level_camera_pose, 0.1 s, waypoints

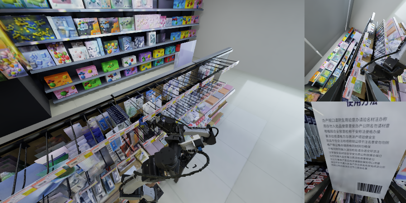R -21 653 592, -75 -5 66, 66 -4 75, 93. L 126 446 328, 31 -12 94, 47 88 -4, 46. Camera 1082, 0 64 77, 100 0 0
R495663398425495566566496575093 L532612332531488594547588496046

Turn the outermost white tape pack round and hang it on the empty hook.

R495662398426494567567497574093 L531611332531488594547588496045
